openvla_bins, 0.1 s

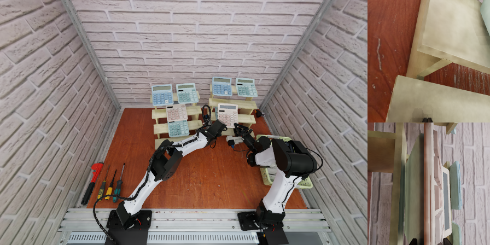R 310 19 823, -51 -73 45, 0 -53 -85, 20. L 185 48 887, 23 -17 96, 91 -30 -28, 0. Camera 799, 1 -63 -78

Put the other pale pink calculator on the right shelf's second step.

128 128 128 128 128 128 47 128 128 128 128 128 128 0
